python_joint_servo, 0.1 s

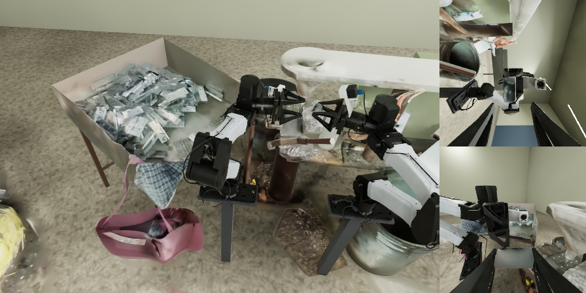R joints 19 28 25 2 -50 -1, 164 -37 288, 36 93 -2, 93 -36 -1, 55. L joints -14 45 26 18 72 -89, 166 24 288, 7 -100 0, 0 0 100, 58. Camera -635 168 909, 68 10 -72, 15 -99 0
right.servo_j([0.328, 0.497, 0.431, 0.028, -0.881, -0.024])
right.gripper.move(0.055)
left.servo_j([-0.243, 0.779, 0.458, 0.313, 1.264, -1.561])
left.gripper.move(0.058)

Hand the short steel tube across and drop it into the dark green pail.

right.servo_j([0.149, 0.458, 0.527, -0.258, -1.018, -0.118])
right.gripper.move(0.014)
left.servo_j([-0.130, 0.787, 0.456, 0.175, 1.357, -1.358])
